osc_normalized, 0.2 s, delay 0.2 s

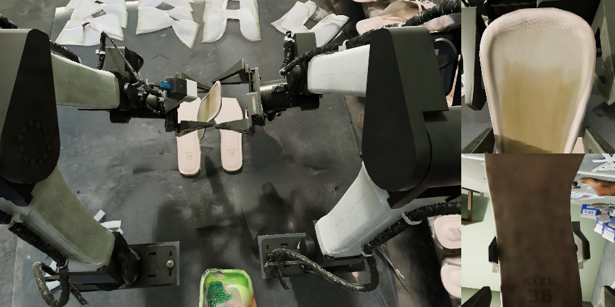R 306 -15 278, 2 97 -25, -99 -1 -14, 93. L 315 12 247, 4 -97 -25, -98 1 -18, 75. Camera 46 -8 749, 30 -5 -95, -6 -100 3

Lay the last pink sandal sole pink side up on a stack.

[-0.002, 0.002, -0.002, 0.000, 0.000, 0.000, -1.00, 0.001, 0.001, -0.003, 0.005, 0.000, 0.001, -0.29]
